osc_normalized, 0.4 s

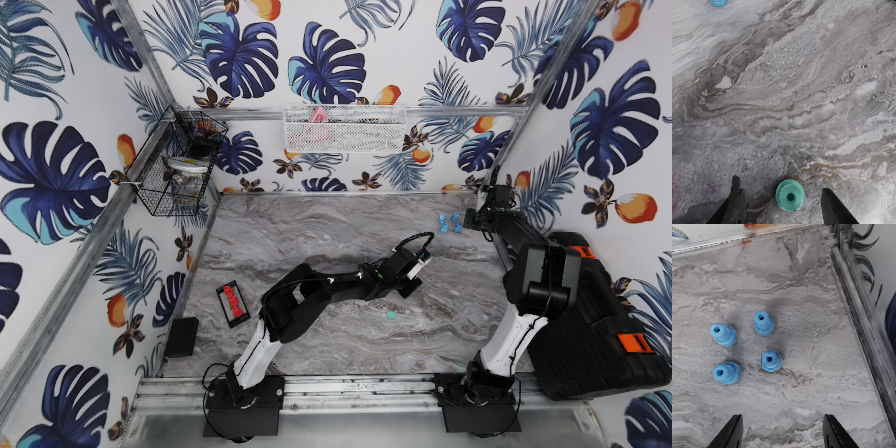R 498 -424 123, 61 -15 -78, -24 -97 0, 47. L 306 -182 78, 40 -63 -67, -84 -54 0, 48. Camera -117 61 884, 63 0 -78, -1 -100 -1

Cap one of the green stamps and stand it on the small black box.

[0.000, 0.000, 0.000, 0.000, 0.000, 0.000, -0.03, -0.003, 0.000, 0.001, 0.000, 0.000, 0.000, -0.05]
